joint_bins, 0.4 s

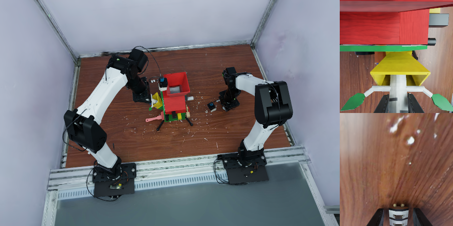R joints 5 99 58 -49 -1 -101, 284 -280 18, 0 1 -100, 96 27 0, 32. L joints -29 95 95 -82 14 56, 258 113 209, 1 -30 -96, -100 -6 1, 20. Camera -199 45 936, 46 -2 -89, -9 -100 -2

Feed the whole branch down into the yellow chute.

128 128 128 129 128 128 66 135 124 133 119 129 135 21
